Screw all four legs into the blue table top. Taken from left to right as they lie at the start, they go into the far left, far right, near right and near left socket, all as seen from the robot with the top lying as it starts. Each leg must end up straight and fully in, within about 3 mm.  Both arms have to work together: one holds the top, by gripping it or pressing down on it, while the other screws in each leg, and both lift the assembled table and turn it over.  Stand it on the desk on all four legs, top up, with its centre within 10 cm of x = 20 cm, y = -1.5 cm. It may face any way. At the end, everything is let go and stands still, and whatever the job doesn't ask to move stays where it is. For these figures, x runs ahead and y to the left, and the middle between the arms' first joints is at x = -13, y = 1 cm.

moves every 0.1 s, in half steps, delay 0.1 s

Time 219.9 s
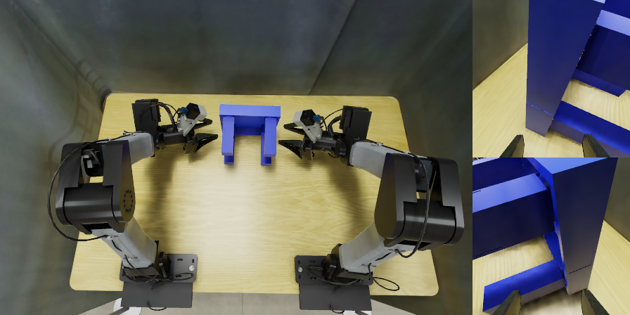C570 R531674329411534529533505594051 L484676333590534527532490406050

R518476544537452490506 L487472533539550508507
R518482546543452488506 L488476539545550508507
R512494543545466490506 L493486535548536507507
R506508539541478492500 L499498528546522504500
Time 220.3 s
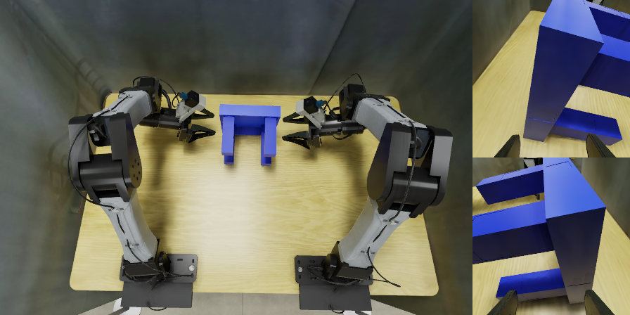C570 R532669331406534506508504600058 L484673336594534503507491401057

R500512524523488492500 L505502513528512505500
R496514520509494493500 L507502509512506503500
R494514516503496492500 L507502509506504505500
R498514516499498492500 L501500508
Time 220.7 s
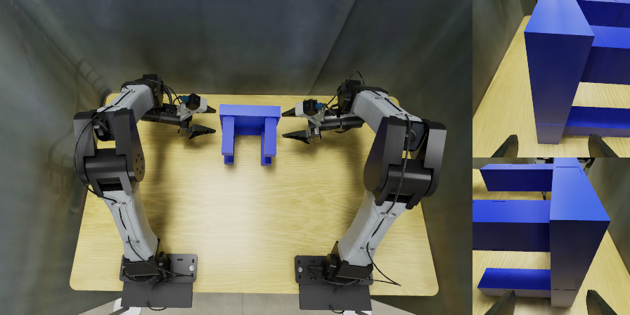C570 R531669333406533504500489599060 L485674337594534501499504400060

R504512517497500494500 L497498510
R508512519497502494500 L495498512
R508512519497502494500 L495498512
R508512519495502493500 L493498509
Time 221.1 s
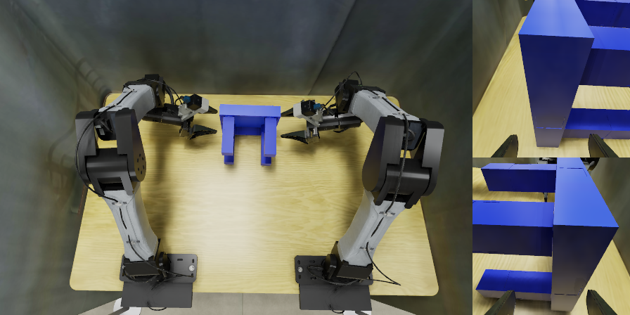C570 R530669333406533503499488599060 L486674337594534500499505400060

R508512519497502494500 L493498509
R508512517495502493500 L495500510
R508510517495502493500 L493500509
R508510517495504493500 L493500509
R509512515495504493500 L495498510
R509512515495502493500 L495500510
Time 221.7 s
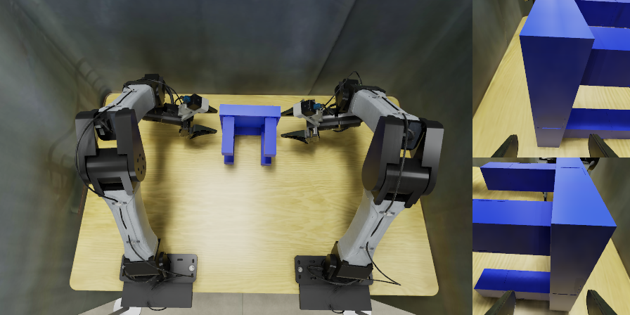C570 R530670333406533503499487599060 L486674337594534501499505400060

R507510513493502493500 L493498509
R509510515495504493500 L493500509
R509512515493504493500 L495500510
R507510513493504493500 L493500509
R507510513493502493500 L493500509
R507510511491504493500 L495500510
R509510513493504493500 L495498510
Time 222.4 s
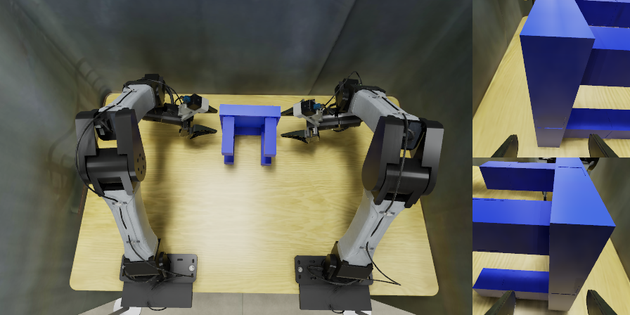C570 R530670333406534503499486599060 L486674338594534501499505400060

R507510513493504493500 L493498509
R507510511491502493500 L493498509
R507510511491504493500 L495498510
R509510513493504493500 L493500507
R507512513493502493500 L493500507
R499516514492504495500 L505502507502500502500
R488520519494506495500 L516504506504500500500
R478524516490508499500 L526504500502502500500
R475524508482510500500 L529506491494502497500
R477514508480510502500 L527502491494500497500
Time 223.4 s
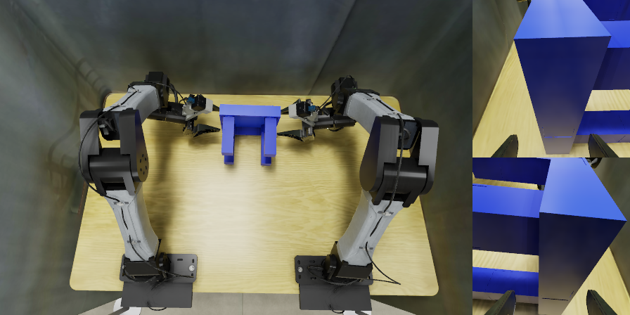C570 R528673336406534506499480598060 L489675339594535501496513401060

R479506508480510502500 L525500490494498495500
R483500508482510502500 L519498490490498497500
R487496507484508500500 L515490491488496497500
R493492505484508498500 L506486497492496497500
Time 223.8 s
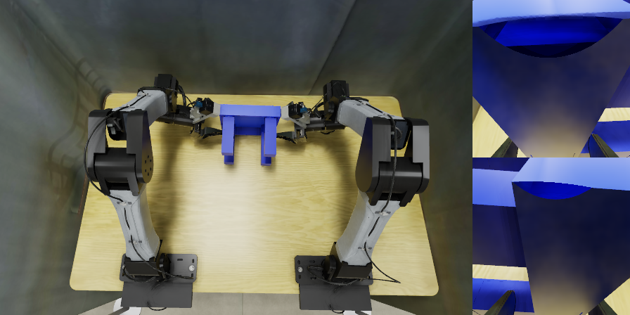C570 R524676336406532506501483599060 L493677338594534500495514401060

R499488508488506499500 L500486496492496499500
R503486508492506497460 L498482496494496499460
R503486508494506497460 L498482496496498500460
R503486508494506497462 L498482496496498500461
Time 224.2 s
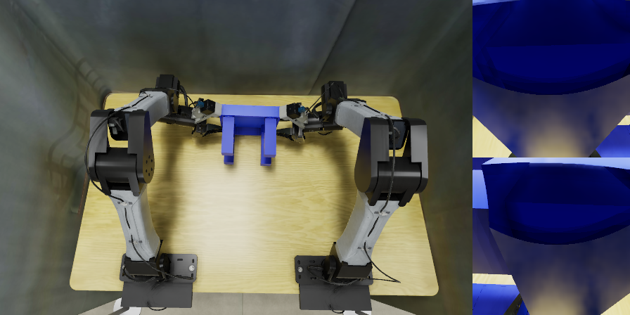C570 R523676336405532506502487599035 L494678338594533500495512401035

R503488508494504497470 L498482498498498500471
R503488508496504498470 L498482498498498500471
R503488508498504496470 L498482498498498500471
R503474508 L498468498
R503460508496504498490 L498454498
R503438510502504496490 L498432500504498498490
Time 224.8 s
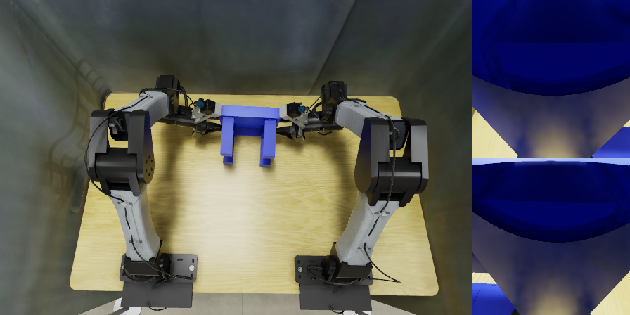C570 R523676336405532506502488599031 L494678338594533499496510401030

R505418515512504497490 L497410506514498499490
R504394518528504497490 L499388508530498499490
R506384519538502498490 L501376508540496500490
R507396515543502496490 L502390504544496498490
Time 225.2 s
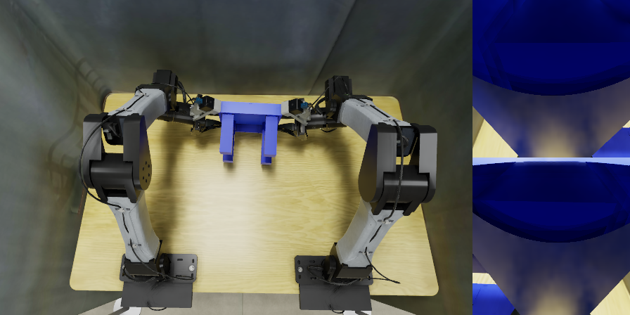C570 R523667336406532508502482598031 L494669338595532501496517402030

R507416513545502496490 L500410500544496498490
R505436509542502498490 L500430496540496500490
R506446503538502498490 L501442490538496500490
R508450503538502498490 L501446490538496500490
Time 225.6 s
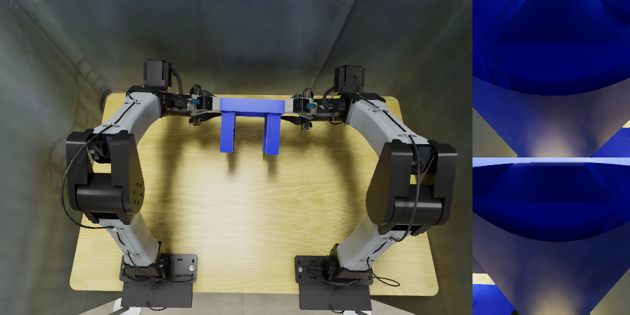C570 R523656337406530516501456590030 L495657340595529511497544410030

R508452503540504500490 L503448490538498500490
R508456503540504500490 L503454490540498500490
R508460501538502500490 L503458488538498500490
R508464501538502500490 L503464486538496500490
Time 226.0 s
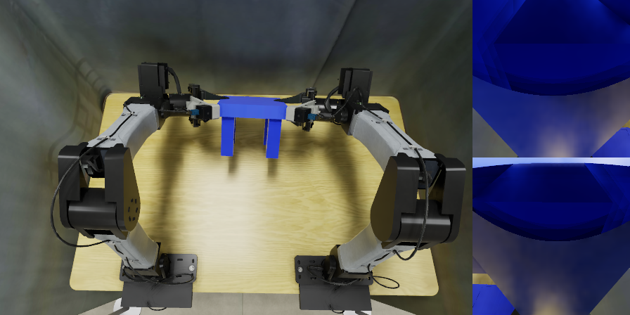C570 R523651337406526523500435576030 L495653340595525518498565424030

R510468501540502500490 L505468488540496500490
R510474501540502500490 L505474486540496500490
R510478501540502502490 L505480488538498500490
R510482501538502502490 L505486488538498500490
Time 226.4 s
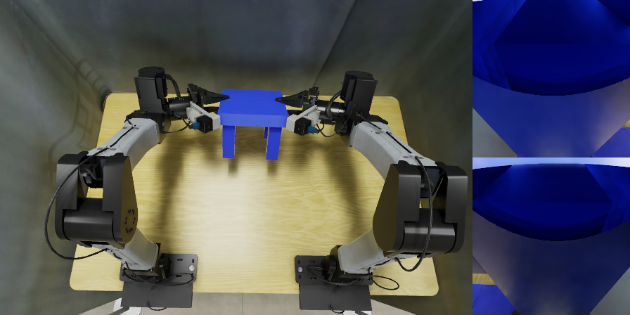C570 R524650337406520528499418557030 L495650340595518525499582443030

R510486501538502502490 L505490488536498499490
R508492501538502502490 L505496486536498499490
R508500501536502501490 L505504488536498499490
R510514503534502501490 L505520490532496499490
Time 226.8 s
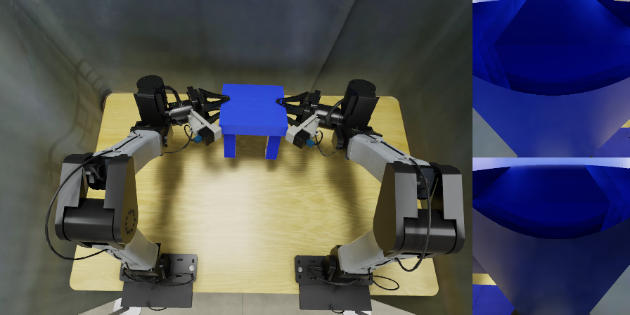C570 R524649336406512532499405531030 L496649339595510529499595468030

R510530505530502501490 L505536492530496499490
R510556505528500503490 L507562493526498499490
R510568505528502503490 L507578493526498499490
R509570507510502503490 L505578494508498499490
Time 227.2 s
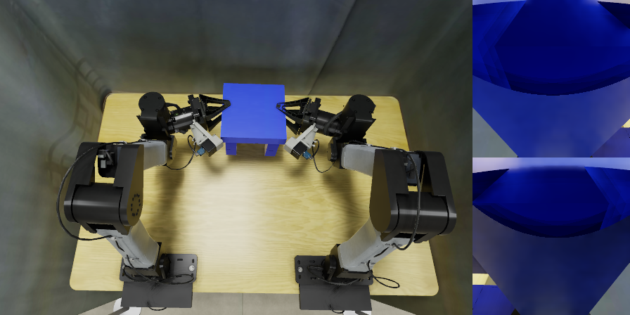C570 R525653336406503533498400503030 L496653338595501531500600497030

R507560507494502503490 L502570496492498499490
R507536511494502503490 L502544498492498499490
R507524511 L502534498494498499490
R507522511494502503490 L502530498492498499490
